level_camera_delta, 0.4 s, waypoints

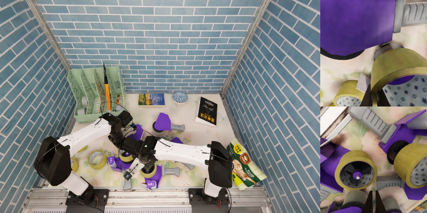R -80 750 262, -18 97 16, -75 -24 61, 5. L -207 781 358, -1 100 0, 75 1 -66, 7. Camera 880, 1 77 64, 100 -1 0

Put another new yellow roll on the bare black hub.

R500500499499500500499 L498506497498500500493
